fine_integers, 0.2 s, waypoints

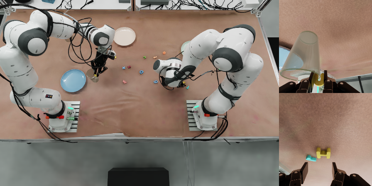R 210 -393 42, -5 -69 -72, 100 -4 -3, 52. L 253 276 117, -61 36 -71, -51 -86 0, 22. Camera -276 -23 1193, 33 -2 -94, -2 -100 1
20991,-39320,4227,18181,17562,-7565,5188,25323,27560,11654,-26289,7261,10868,2174

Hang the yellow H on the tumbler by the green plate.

21575,-39184,2323,18148,17255,-7552,5143,25319,27555,11654,-26289,7258,10868,652
